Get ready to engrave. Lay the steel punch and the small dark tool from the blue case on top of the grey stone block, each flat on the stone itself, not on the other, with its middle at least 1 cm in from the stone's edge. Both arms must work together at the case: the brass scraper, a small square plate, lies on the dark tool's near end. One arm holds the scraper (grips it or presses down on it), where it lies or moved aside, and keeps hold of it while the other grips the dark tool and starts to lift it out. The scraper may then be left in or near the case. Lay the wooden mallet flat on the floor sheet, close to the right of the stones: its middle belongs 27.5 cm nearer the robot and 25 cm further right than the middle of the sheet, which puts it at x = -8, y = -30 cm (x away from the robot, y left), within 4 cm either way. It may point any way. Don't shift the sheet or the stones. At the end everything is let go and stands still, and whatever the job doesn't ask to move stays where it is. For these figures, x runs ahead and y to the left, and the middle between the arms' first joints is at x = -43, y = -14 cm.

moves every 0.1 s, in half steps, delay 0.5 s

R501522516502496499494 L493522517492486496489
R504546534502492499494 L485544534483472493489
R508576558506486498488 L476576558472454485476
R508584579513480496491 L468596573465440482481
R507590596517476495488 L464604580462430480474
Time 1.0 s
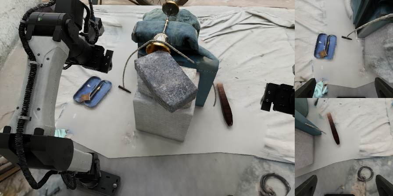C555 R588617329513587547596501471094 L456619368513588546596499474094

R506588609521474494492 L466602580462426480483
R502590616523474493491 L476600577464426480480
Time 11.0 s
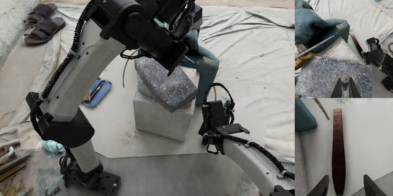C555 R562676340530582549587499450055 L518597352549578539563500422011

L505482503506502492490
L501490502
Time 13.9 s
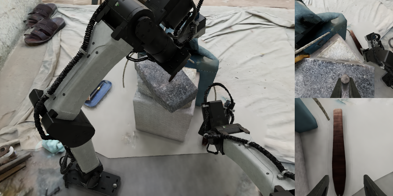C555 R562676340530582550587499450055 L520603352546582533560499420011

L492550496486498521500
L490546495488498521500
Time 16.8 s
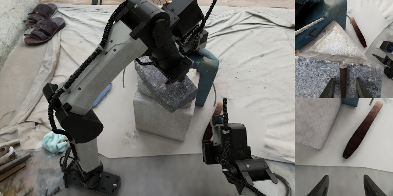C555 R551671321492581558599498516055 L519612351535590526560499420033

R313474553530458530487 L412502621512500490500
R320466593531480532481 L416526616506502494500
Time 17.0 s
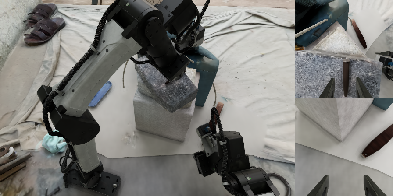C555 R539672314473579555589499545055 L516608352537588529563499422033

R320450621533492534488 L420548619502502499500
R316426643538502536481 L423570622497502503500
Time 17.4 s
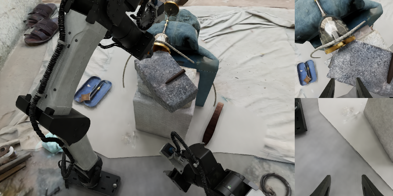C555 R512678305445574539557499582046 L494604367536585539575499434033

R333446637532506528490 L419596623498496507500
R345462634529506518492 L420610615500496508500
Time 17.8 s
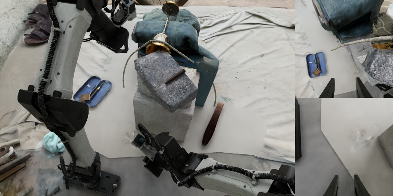C555 R489682319440570540551495586022 L474614380528590534582496442033

R367486639534502496500 L428646593511496509500
R377496638536502489500 L437654582515496508494
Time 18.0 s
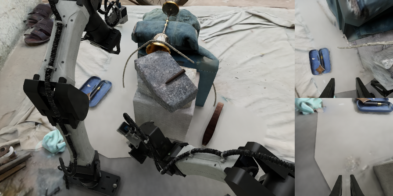C555 R476678330437562546553490585011 L466622387524593528584495446033

R386508633534502481500 L445654580519498507500
R407524619528502477500 L453640579523498506495
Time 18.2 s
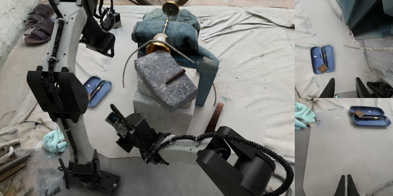C555 R465677341436558551555487583003 L460632391521595523586493450033

R424538605523502474500 L455624579525500505500
R447546579515502474500 L463594576526500502500
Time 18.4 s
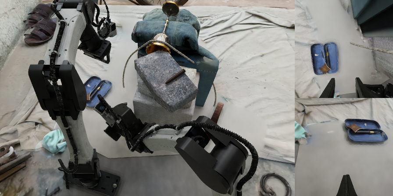C555 R453675352436553556556482581000 L453644394518597518588493453032

R461548562511500476500 L470572572524502503500
R482546535504500480500 L479542567524504503500
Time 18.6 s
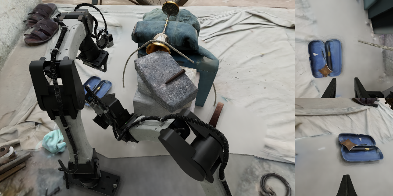C555 R442672364437546562558474577000 L449657394515598514589492456028

R493542519500498485500 L487522559521504502500
R500542508496498489500 L491512551519506500500
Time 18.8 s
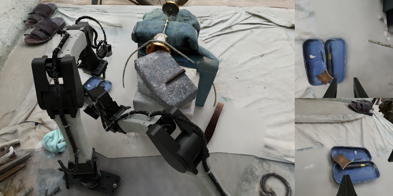C555 R434671374439542567558466574000 L446669394514598513590493458025

R498536507497498490500 L493510544516506499500
R495534506498498492500 L493510540515506500500
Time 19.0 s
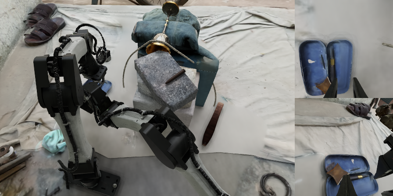C555 R428671380441540570557460572000 L443677396513598514591494459025

R496532508498498494500 L493512538513504500500
R497532505498498494500 L494510535510504499500
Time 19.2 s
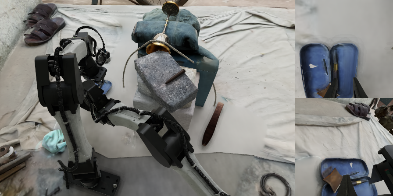C555 R427672382442540571556456571000 L442680398512598516591495459025

R501526502 L498506528510502499500
R501510502 L501496523508502500500
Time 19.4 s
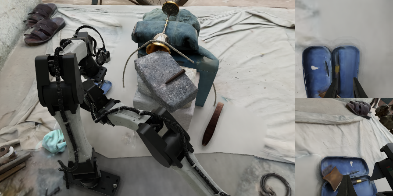C555 R427673382443542571555456571000 L442680399512598518591496459025

R499496503 L503488518508502498500
R497490503 L503490510
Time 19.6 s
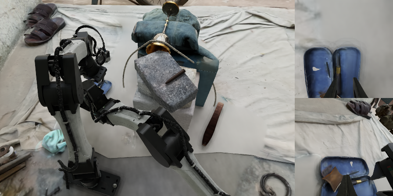C555 R427673382443542571554455571000 L442680400512597519591497458025

R499492503 L504490507
R501496502 L502490506
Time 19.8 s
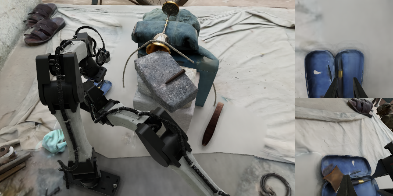C555 R426677383443544570553455571000 L441682401512597520591498458025

L500492506
L501494504
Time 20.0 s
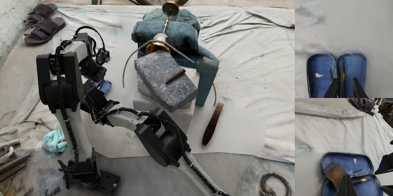C555 R427678382444545570552454572000 L441682403511597521590499457025

hold
hold
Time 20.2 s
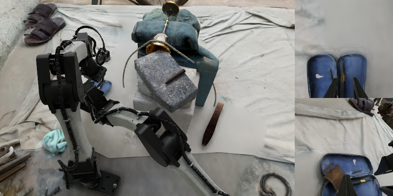C555 R426677383444544570553454572000 L441682403512597522590499457025

hold
hold
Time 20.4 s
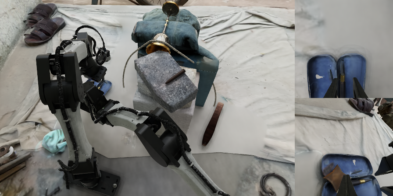C555 R426677383444544570553454572000 L441682403512597523590498457025

hold
hold
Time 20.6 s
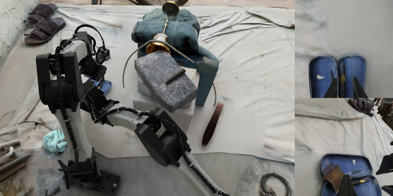C555 R426677383444544570553454571000 L441681404513596523590499457025

R496518501 L500508494
R492536502 L500518492
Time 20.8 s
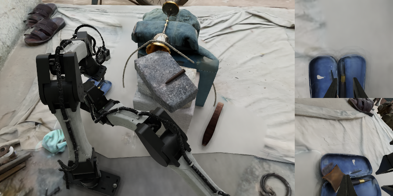C555 R427677383444544570553454571000 L441681404513596523590499457025

R492546502 L501526489500502500500
R490554503 L500536487
R490540503 L501542483
R490522503504500505500 L500540487
R489510504504500507500 L500538492
R490516503 L500538492
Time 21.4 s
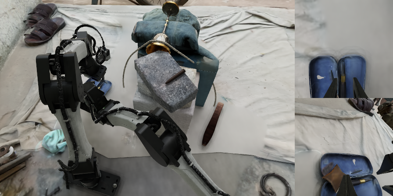C555 R427679383444544570553454571000 L441681404513596524590499457025

R492516502 L499544490
R494516500 L500548487
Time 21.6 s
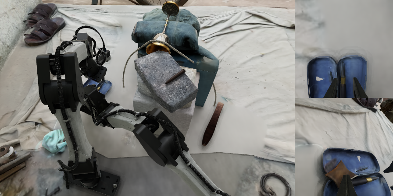C555 R427685383445546569552454572000 L441683404513596524590499456025

R496516499 L502544487
R497516499 L504538486
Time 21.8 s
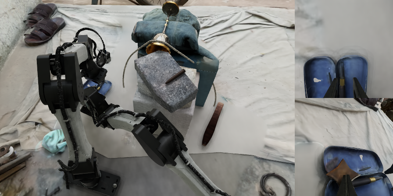C555 R427686383444546569552454572000 L441685403513596524590499456025

R497516499 L505530488
R497516497 L502526487
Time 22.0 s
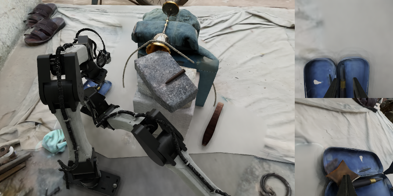C555 R426686383444544570553454571000 L441686404513596525590499456025

R499516496 L504526486
R501516496 L504526484
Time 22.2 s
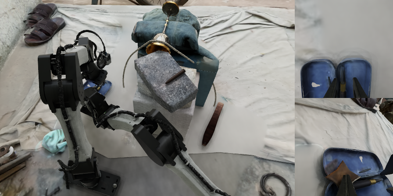C555 R426686384444544570553454571000 L441688404513596525590499456025

R501516496 L504526484494502500500
R501516496 L503526482494502500500
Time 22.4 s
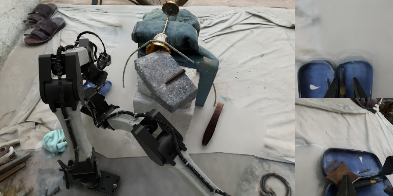C555 R426686384443543570553454571000 L441689404513596525590499456025

R503514495 L504522486
R503514495 L503512491
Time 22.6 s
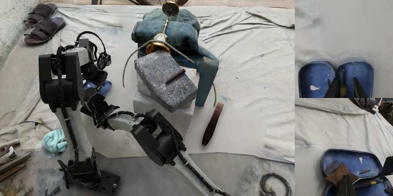C555 R426686384443542571554454571000 L441689404513596525590500456025

R503514495
R503514495
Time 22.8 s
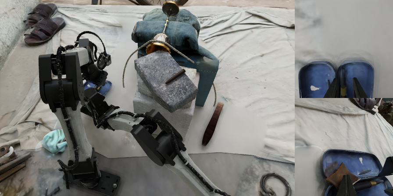C555 R425686384443542571554454571000 L441689404513596525590500456025

R503514495
R503514495
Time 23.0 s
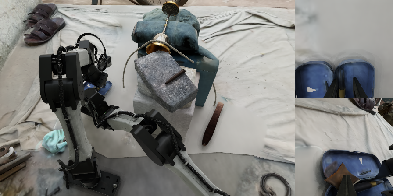C555 R425686384443542571554454571000 L441691403513596524590499456025

R505514496
R505514496
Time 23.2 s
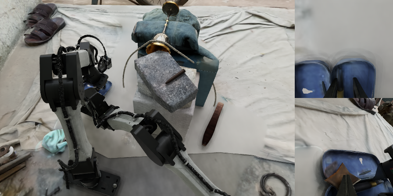C555 R425686384443542571554454571000 L441692402513597523590498456025

R505514496
R503514497
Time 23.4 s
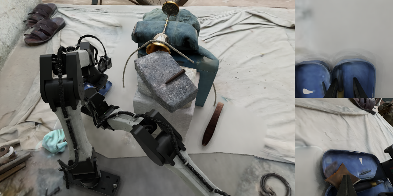C555 R425686384443542571554454571000 L441692402513596523590498456025

R505512496
R503512497
R503512497
R503512497
R503512497
R503510497
R503510497
R503510497
R503510497
R503510497 L500498500500500500476
R504510499 L500498500500500500476
R504510499 L499498498500500500492
R503510497 L501498497500500500493
R503510497 L501498497500500500493
R503510497
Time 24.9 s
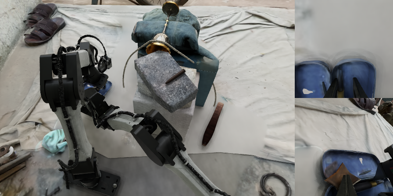C555 R425686384443542571554454571000 L441692402513596523590499456017

R504508499
R503510497
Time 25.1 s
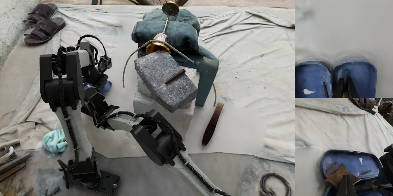C555 R425686384443542571554454571000 L441692402513596523589499455009

R503508497
R503508497
R503508497 L500492500503498497493
R503508497 L501486502509498495493
R503508497 L505480509514500491493
R504508499 L511472515517500488493
R504508499 L516466526515500489493
R503508497 L522460537512500490493
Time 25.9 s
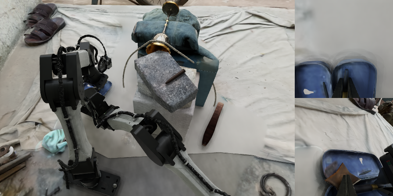C555 R425686384443542571554454571000 L441692402513596524589499455009

R501508497 L524436543510500491493
R501508497 L527412552510500491493
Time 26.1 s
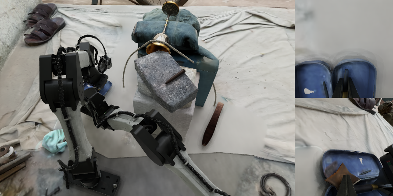C555 R425686384443542571554454571000 L441692402512596525589500455009

R503508497 L531370547512502492493
R503510497 L535344533512506492493
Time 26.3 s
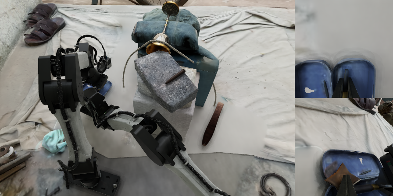C555 R425686384443542571554454571000 L441692402513595527589500455009

R501496497 L526322496509512495493
R504486499 L519308459505514496493
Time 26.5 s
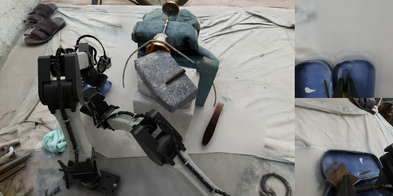C555 R425686384443542571554454571000 L441691402514595528589500455009

R504470499 L522302437503518497493
R504454499 L529304426503522497493
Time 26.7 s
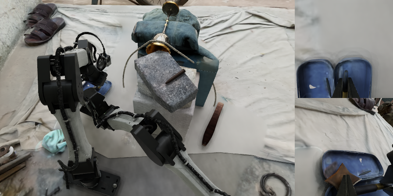C555 R425686384443541571554454571000 L442687404515595527589499455008

R501438497 L545314423505524494493
R498420501 L563326418505526490493
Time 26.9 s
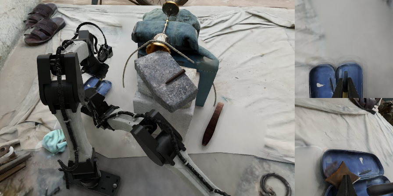C555 R425687384443542571554454571000 L445677407517594530588499453008

R503404495506498505500 L587338417510526486493
R506386492509496510500 L602344416514524483493
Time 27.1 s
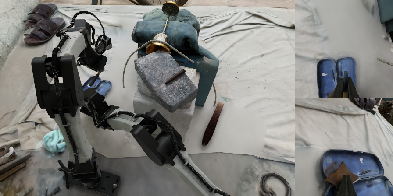C555 R425687384443542571554454571000 L446663405518593531587499451008

R521384479513494515500 L618352420519520480493
R530380470519492519500 L628356425523518474493
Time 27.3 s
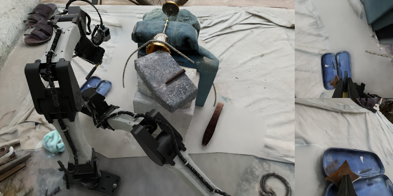C555 R426687384444544570553454571000 L447648401520593532585500448008

R533380465522490523500 L631364428525514471493
R528382470525488528500 L629366435527510471493
